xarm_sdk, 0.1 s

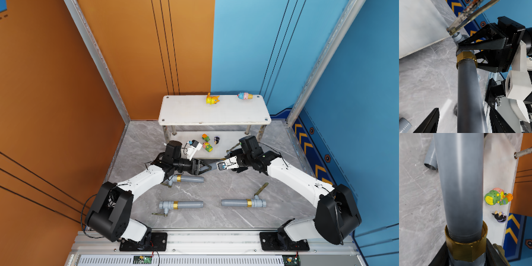R 321 -82 158, 44 49 -75, 77 23 60, 41. L 277 27 176, 12 -92 -38, -60 -37 71, 61. Camera -124 53 893, 65 1 -76, 0 -100 -1
right.set_servo_cartesian([320.6, -81.9, 157.8, 141.4, -15.9, 119.2])
right.set_gripper_position(361)
left.set_servo_cartesian([277.0, 27.2, 175.9, 118.0, -36.4, -10.1])
left.set_gripper_position(541)

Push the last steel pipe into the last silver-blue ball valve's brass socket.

right.set_servo_cartesian([324.3, -94.2, 148.8, 143.5, -14.1, 116.3])
right.set_gripper_position(0)
left.set_servo_cartesian([275.9, 29.3, 170.0, 118.3, -34.9, -10.2])
left.set_gripper_position(550)
